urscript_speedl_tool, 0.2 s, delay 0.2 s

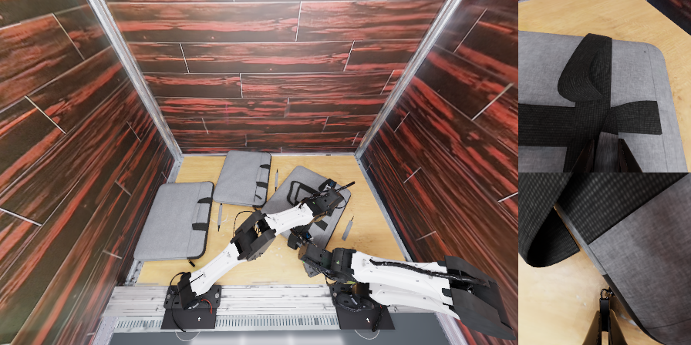R 203 784 159, -12 95 28, 94 2 34, 8. L 310 729 409, 46 66 60, 83 -6 -56, 20. Camera 801, 0 78 63, 100 1 0

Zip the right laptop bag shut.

speedl(in_tool([0.003, -0.001, 0.001, 0.00, 0.00, -0.02]), a=5) # right
rq_move(255) # right
speedl(in_tool([0.002, -0.001, 0.002, 0.00, 0.00, 0.00]), a=5) # left
rq_move(255) # left
